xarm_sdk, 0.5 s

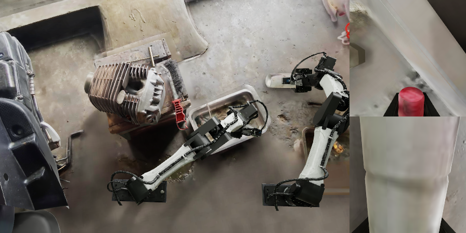R 546 -435 35, 32 24 -92, 94 5 34, 69. L 283 -147 17, -8 -27 -96, -96 29 -1, 28. Camera 74 142 1228, 22 2 -98, 3 -100 -1
right.set_servo_cartesian([545.8, -435.2, 35.1, 159.7, -12.0, 97.5])
right.set_gripper_position(627)
left.set_servo_cartesian([283.3, -146.7, 16.7, -179.6, -16.5, -106.8])
left.set_gripper_position(250)

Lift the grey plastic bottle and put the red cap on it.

right.set_servo_cartesian([533.8, -443.2, 86.4, 161.0, -10.2, 96.3])
right.set_gripper_position(260)
left.set_servo_cartesian([286.2, -139.0, 67.5, -179.5, -16.8, -106.4])
left.set_gripper_position(0)
